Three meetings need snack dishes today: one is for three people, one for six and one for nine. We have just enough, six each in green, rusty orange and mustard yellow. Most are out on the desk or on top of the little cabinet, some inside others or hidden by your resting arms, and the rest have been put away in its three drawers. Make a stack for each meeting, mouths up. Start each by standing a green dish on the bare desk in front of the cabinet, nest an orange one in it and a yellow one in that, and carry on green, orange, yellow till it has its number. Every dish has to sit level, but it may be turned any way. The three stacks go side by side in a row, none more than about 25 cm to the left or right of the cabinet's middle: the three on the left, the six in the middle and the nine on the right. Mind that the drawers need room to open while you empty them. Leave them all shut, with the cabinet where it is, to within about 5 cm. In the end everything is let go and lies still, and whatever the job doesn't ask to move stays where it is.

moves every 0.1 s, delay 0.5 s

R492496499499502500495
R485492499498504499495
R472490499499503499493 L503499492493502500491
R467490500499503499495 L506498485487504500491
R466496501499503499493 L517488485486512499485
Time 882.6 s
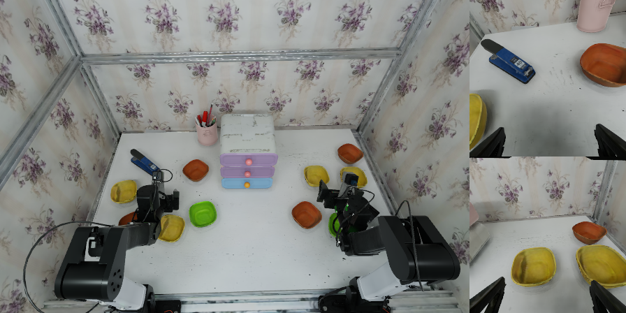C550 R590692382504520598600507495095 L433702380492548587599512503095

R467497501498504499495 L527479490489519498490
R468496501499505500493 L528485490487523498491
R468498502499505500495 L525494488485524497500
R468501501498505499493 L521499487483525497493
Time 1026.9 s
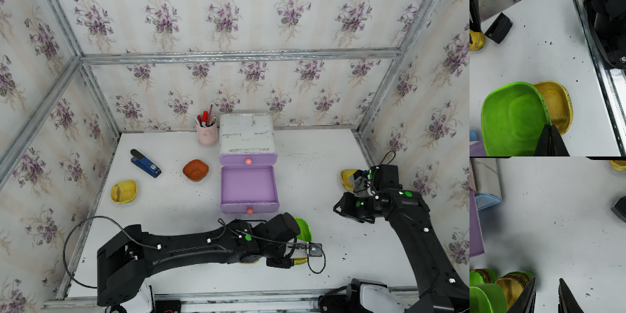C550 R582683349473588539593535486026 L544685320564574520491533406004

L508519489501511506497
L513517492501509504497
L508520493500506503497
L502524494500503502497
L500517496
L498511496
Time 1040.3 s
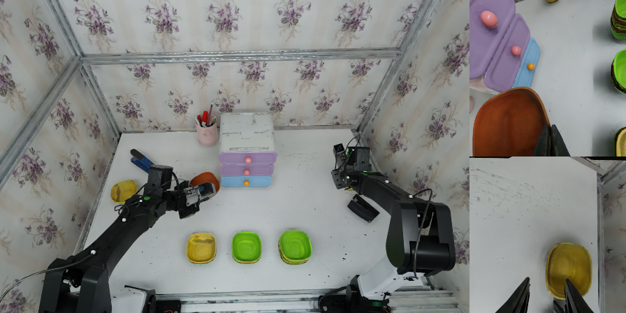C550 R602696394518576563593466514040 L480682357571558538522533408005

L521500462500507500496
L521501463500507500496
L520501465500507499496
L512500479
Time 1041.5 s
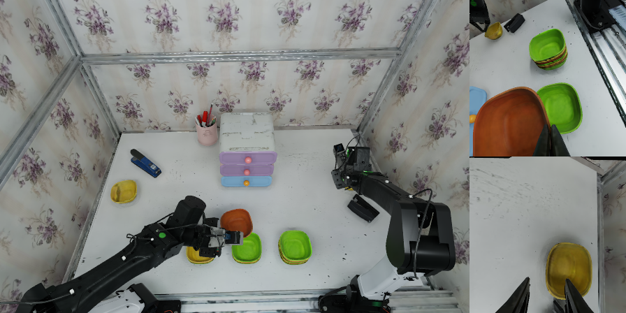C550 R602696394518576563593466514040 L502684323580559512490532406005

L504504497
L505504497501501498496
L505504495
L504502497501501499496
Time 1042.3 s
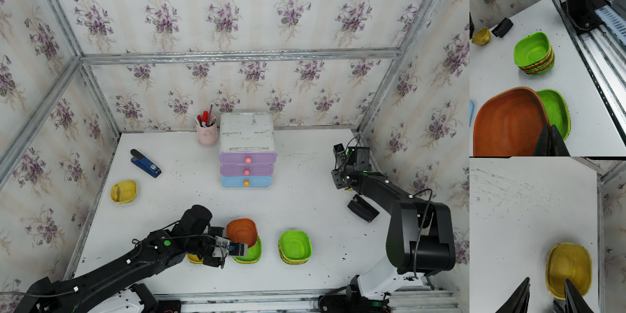C550 R602696394518576563593466514040 L504688319580559508486532406005

L502496500
L502496501
L501497501
L500498501
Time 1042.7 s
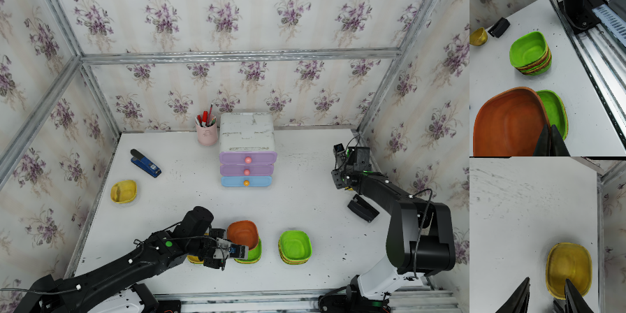C550 R602696394518576563593466514040 L505689319580559507485532407005

hold
hold
hold
hold
hold
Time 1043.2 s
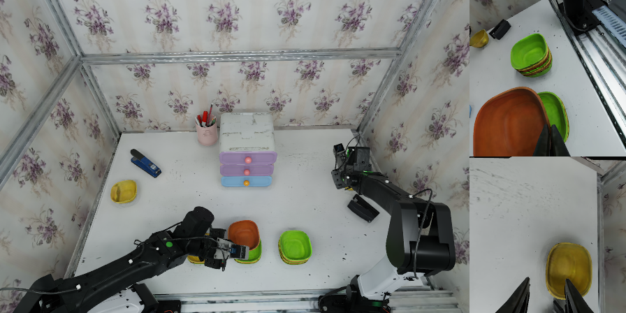C550 R602696394518576563593466514040 L505689319581558508485533407005

hold
hold
hold
R503509504503499501500
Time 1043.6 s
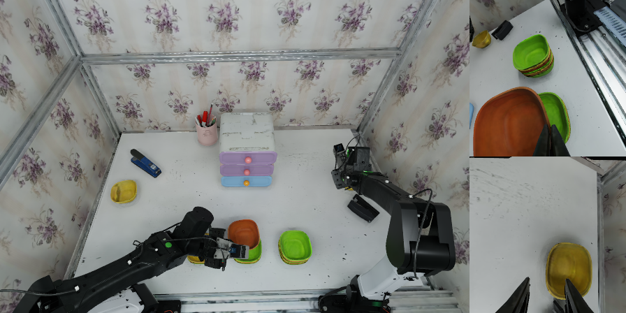C550 R602696394518576563593466514040 L505688319581558509486533407005

R505519508505498502500
R509531504503499502500
R511540497499500502500
R512535493498501501500
R511528493498501501500
R509516495499501500486
R508508498500501500486
R503500502502501499466
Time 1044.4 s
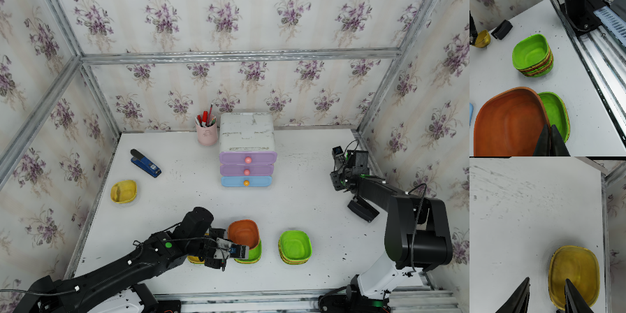C550 R604704395517576563593467515040 L505688319581558509486533407005

R501497505503500499473
R501498504502500499491
R502499503
R502499502
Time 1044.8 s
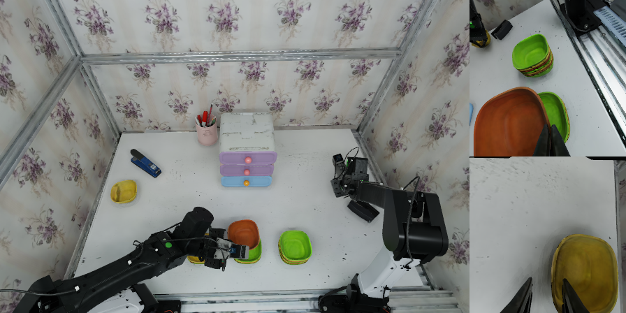C550 R606710394517577561593467515027 L505688319581558509486533407005

R502499503
R500489500499497500496
R497478497497494500496
R497464497498491500496
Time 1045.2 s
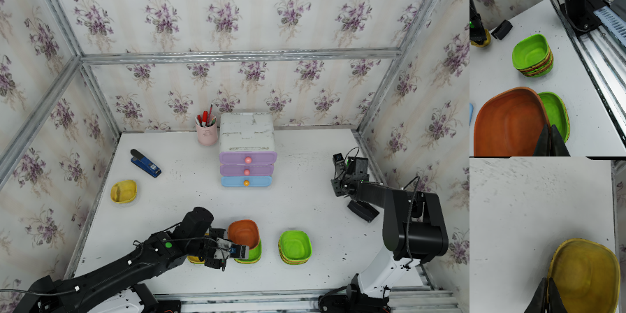C550 R606709394518577562593467514005 L505688319581558509486533407005

R497453496500488501496
R492451491500483502496
R487457484497480502496
R479464477496478502496 L499507494498506503496
R474468473496477502496 L499514487496512507496
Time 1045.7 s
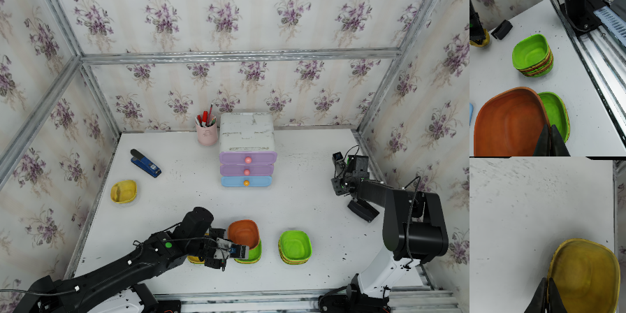C550 R605706395516578561592467519005 L505688319581558509486533407005

R471472471498479502496 L502515488496513509496
R470474471500481502496 L506510492497513508496
R468479470500482501496 L513500501501510503496
R465485469500483501496 L518496506503509499496
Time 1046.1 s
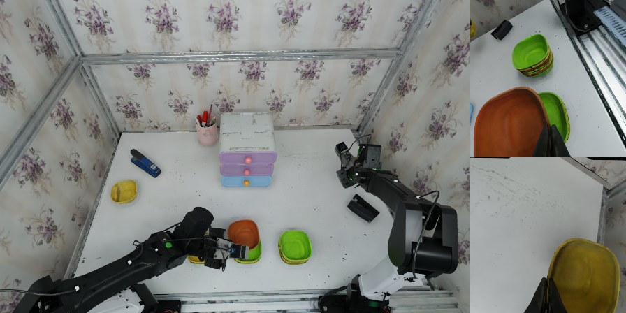C550 R602691394505577564588466533005 L505688319581558508486533407005

R461495466498483502496 L510510501500506500496
R461502463497484502496 L502521496497505502496
R463505462497485502496 L499517496498503502496
R463505463497486502496 L499512497499502502496
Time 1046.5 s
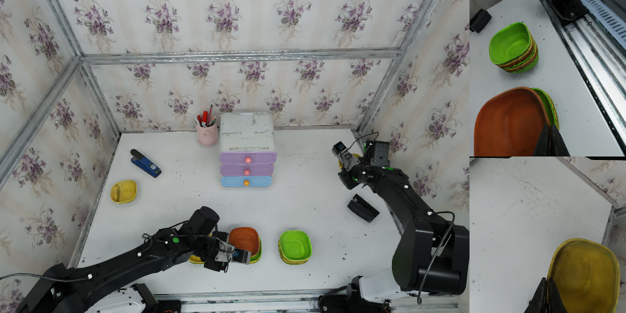C550 R596681388494576565581466548005 L506694317575566498474527407005

R464504464498486502496 L501503500500501500523
R464504465498487502496 L502501501501501500523
R465504464497487501496 L501501501501501500517
R465504465497487501496 L500502500
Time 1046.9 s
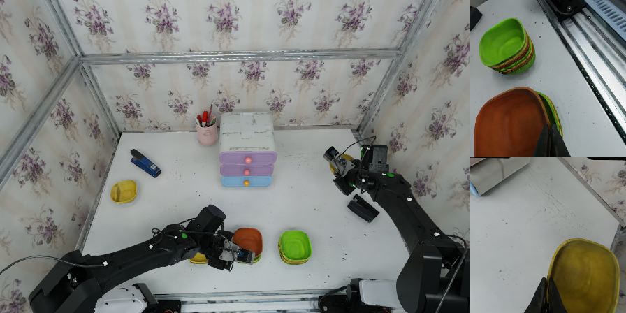C550 R584679379484576563572466560005 L506700317572569494470524408005

R466504465497487501496 L493495492497501504500
R468506465497488501496 L486488484494501507500
R469506465497489501496 L481477487496500505500
R470506466497489501496 L480467496499498501500
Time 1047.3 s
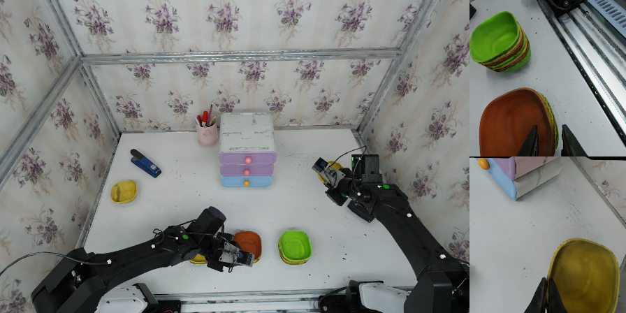C550 R573678370475575561563465569005 L507700317573569494469525408026

R471506467498490501496 L473472505500496500500
R472506468498491500496 L467480510499495500500
R472506468498491500496 L463487510498496501500
R472505470498492500496 L464488508498497500500
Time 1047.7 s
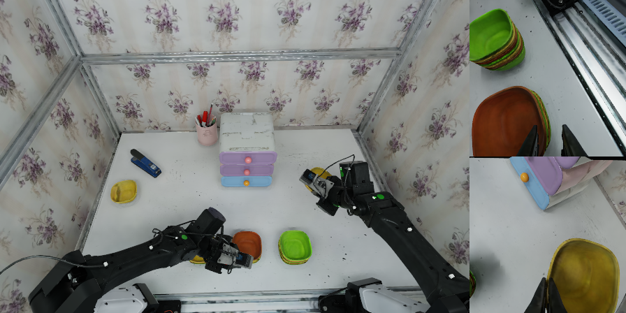C550 R561677361465575556551465578005 L504698314570571492468521408026

R473506471498492500496 L465487508499498499500
R473506471498492500496 L466486508500498498500
R472506471498491500496 L467486508500498497500
R471505471499490501496 L467487508500499497500
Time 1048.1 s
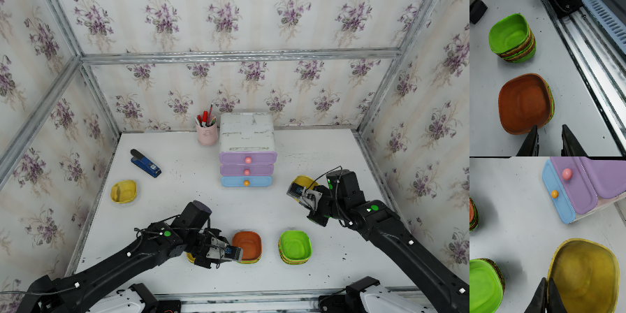C550 R549677352456574551539465585004 L495691318571570500477524406026

R471506472499490501496 L468487510499497497500
R471507473500490501496 L468487512499496497500
R470509474500490501496 L468488513499495497500
R470510476500490501496 L468488513499495497500
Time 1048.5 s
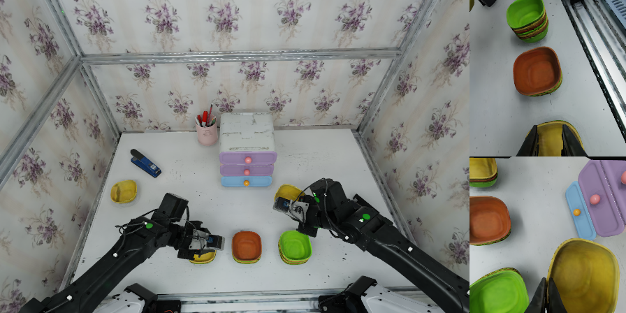C550 R538677342449575544526465590004 L482688324570571508486525404026

R480508486500495501496 L481490506498498497500
R483508488500496501496 L484490505498499496500
R485509488500496501496 L486491503498499496500
R485511486499495501496 L483490506498497496500
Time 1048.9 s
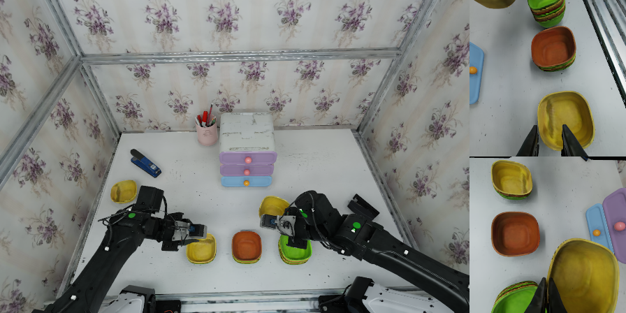C550 R527678332443575535511465593004 L470686331569570516496526404026

R489510490499496500496 L488491504498498496500
R492509493499498501496 L492491502498499496500
R492508493499498501496 L493492501498499496500
R493508492499498501496 L494491501498499496500
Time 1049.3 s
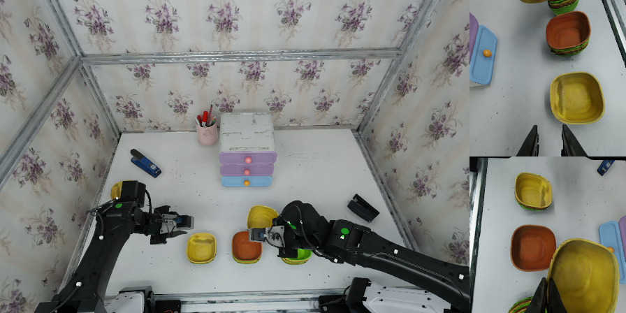C550 R519680326440575529502465594004 L461685336568570521502527404026

R494509493499498500496 L495491501498499496500
R496509494 L496491500498499495500
R496509495499499500496 L496492500498499495500
R496509495499499500496 L496492500497499495500
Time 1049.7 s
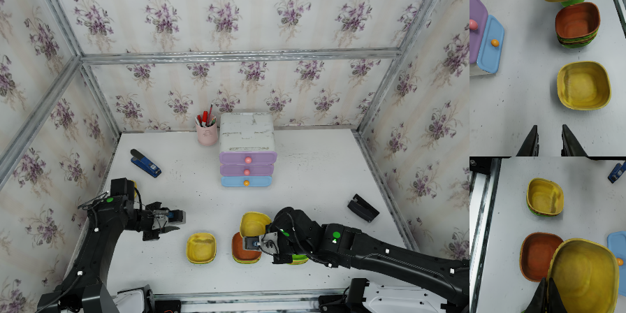C550 R516683323439575525496465594004 L456684339567570524505528404026

R497508496 L498492500498499495500
R499507497 L500492499498500495500
R501505498 L502492497498500496500
R502505500 L503493497497500496500
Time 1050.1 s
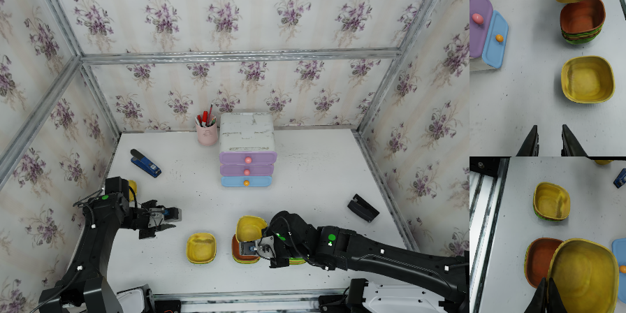C550 R513684320438575523493466594004 L453684340566570526508528404026

R502505500 L504493497497500496500
R502505500 L504493496497500495500
R502503500 L504493496497500495500
L503494497498500496500
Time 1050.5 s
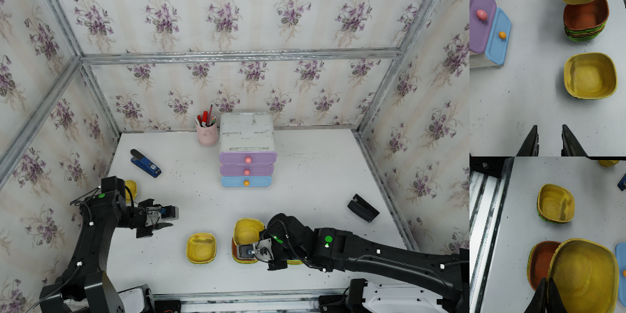C550 R512685319438575522491466594004 L452684341566570526508528404026

L502496498499500497500
L501498498
hold
hold
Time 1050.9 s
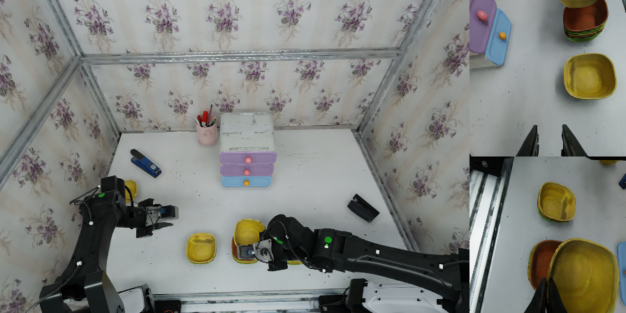C550 R513686319439576522492467594004 L452683341567570526509527404026

hold
hold
hold
hold
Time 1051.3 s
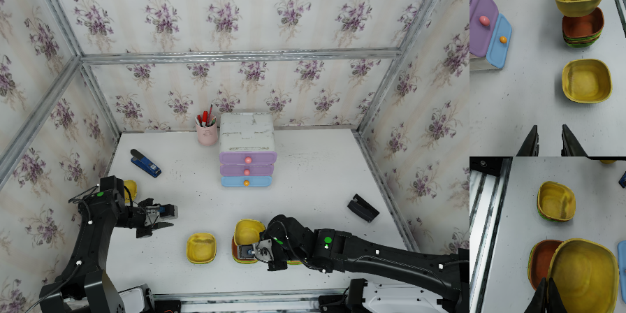C550 R513686320439576522493467594004 L453682340569568525510526404026

hold
hold
R499506494497493499496
R499511489495487497496
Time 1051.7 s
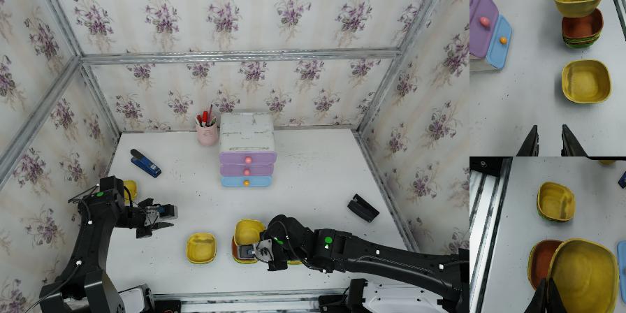C550 R513686319438575522493467594004 L453682340569568525510526404026

R497515490494485497496
R496517495494486496496
R494517500495490497496
R491514503497493500496
R496519500497495499496
R503528497496496497496
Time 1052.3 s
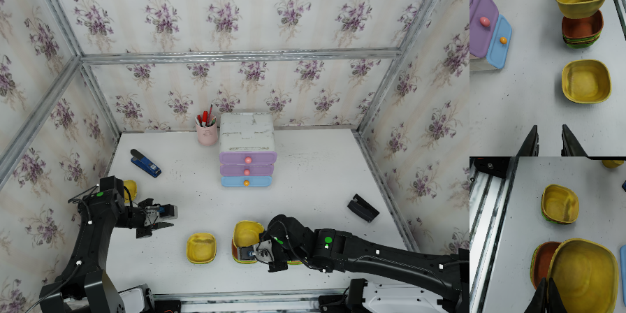C550 R512687318437576516486469594004 L453682340569568525510526404026

R506525496497497496496
R504516499498498496496
R499504499500498499523
R497502498501498500523
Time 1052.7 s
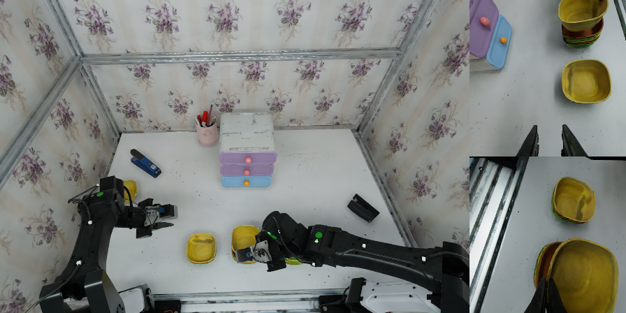C550 R511693319439579510480472594004 L453682340569568525510526404026

R498502498500498499517
R499503499
R503491501499505498500
R505479502499512498500
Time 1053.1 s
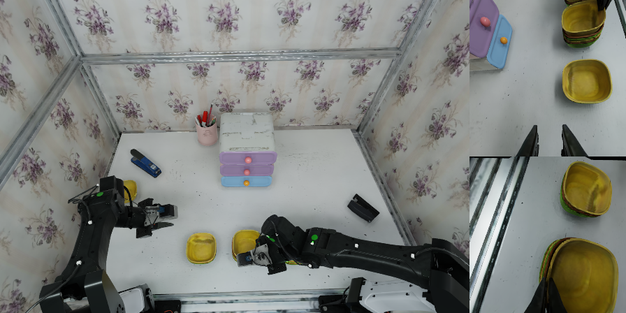C550 R513699317442581508478475594009 L453682340569568525510526404026

R503470506500517503500
R499464510501520508500
R500472518500523508500
R500479523500525508500
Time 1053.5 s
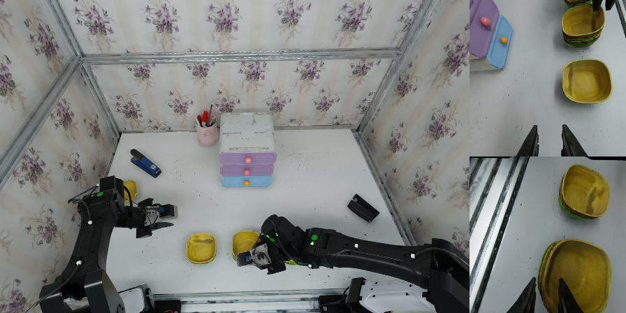C550 R512699318442581509478474594026 L453682340569568525510526404026

R500481529500527509505
R499479532501527510505
R498478535502528511500
R498479537502528512500
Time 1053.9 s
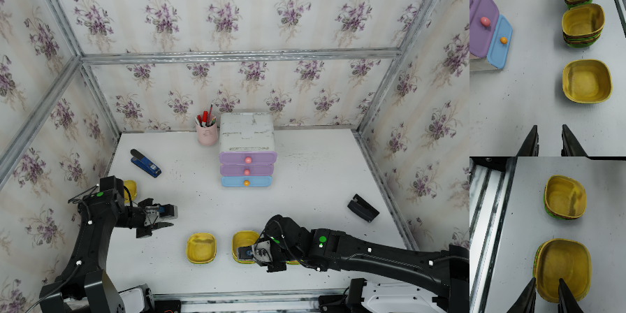C550 R513689319439577520496472596026 L453682340569568525510526404026

R498478539503528512500
R499479541503529512500
R499481542502529512500
R500481542502529512500
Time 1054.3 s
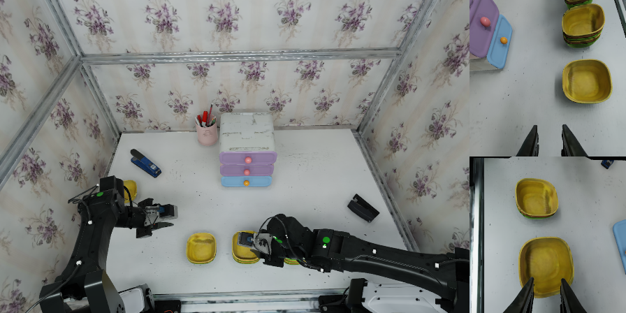C550 R513686326441573534520473594030 L453682340569568525510526404026

R501482543503529511505
R501482542503529511505
R502482542503529511500
R503483541503529511500
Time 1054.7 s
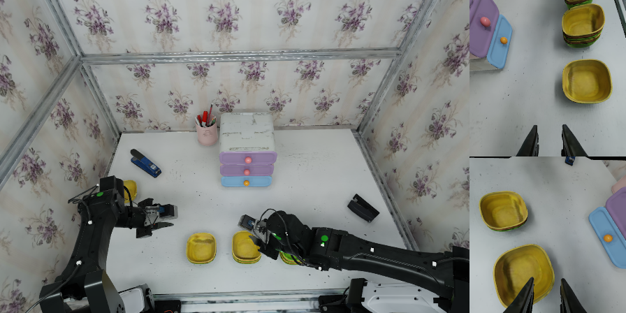C550 R514683335445567550546474585030 L453682340569568525510526404026

R504483541503530511500
R505485541503530511500
R505486540503528510500
R505486539503527509500
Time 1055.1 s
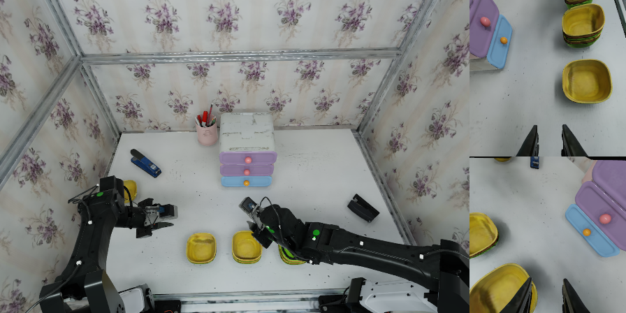C550 R513680345454562564568478570035 L453682340569568525510526404026

R504487538503526508505
R503487537502526508505
R505490535502524506500
R507493531501522505500
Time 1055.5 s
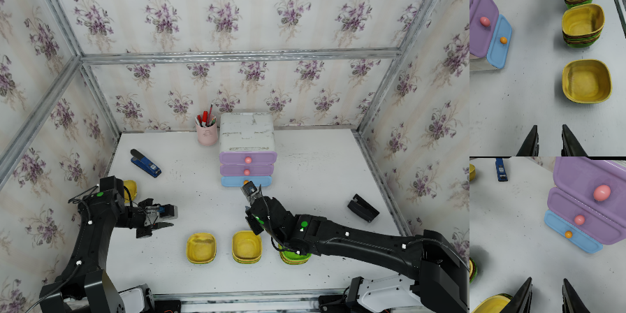C550 R514678355467558574585484550035 L453682340569568525510526404026

R508496525501519503500
R508498518500514501500
R508499516500512500500
R508499515500511499500
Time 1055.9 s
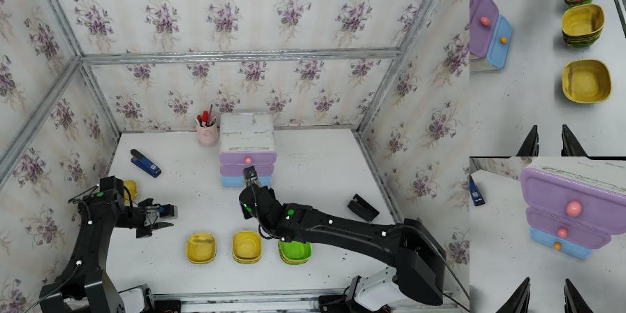C550 R511673365479554582595493530039 L453682340569568525510526404026

R507499516501511499500
R506499515501510499500
R506500515500510499500
R506500515500510499500
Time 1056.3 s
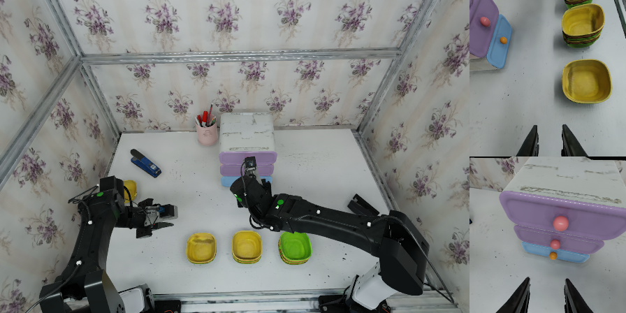C550 R511672370487552584598497517039 L453682340569568525510526404026

R507500513500509499500
R508502509500507498500
R508503507500505497500
R507503506500504497500
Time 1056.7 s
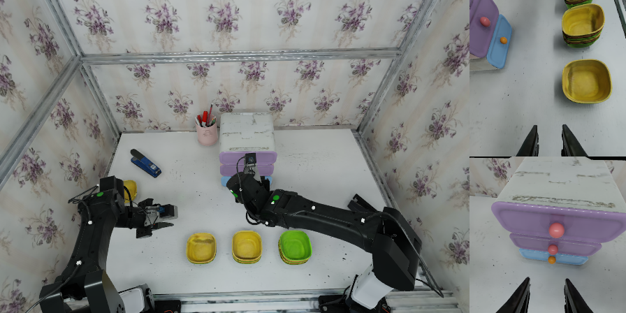C550 R511671373491552585599500510039 L453682340569568525510526404026

R507502506500504496500
R507502506500504496500
R506502506500503497500
R504502503
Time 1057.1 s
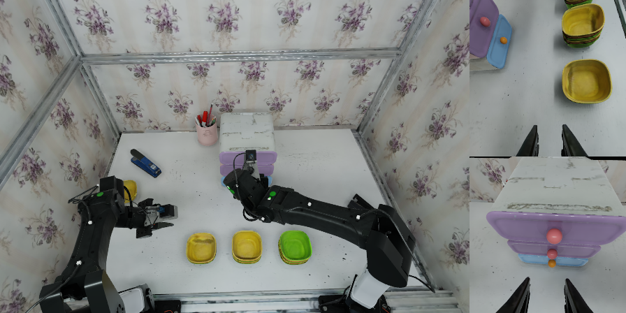C550 R511670375494551586600502506039 L453682340569568525510526404026

R502501501
hold
hold
hold
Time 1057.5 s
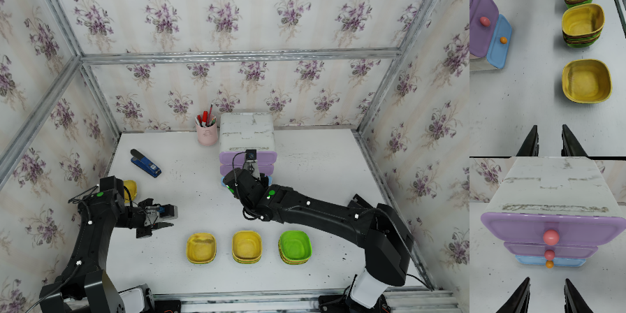C550 R512671376497551586600500504039 L453682340569568525510526404026

hold
hold
R495499511500498501500
R490499521500495501500
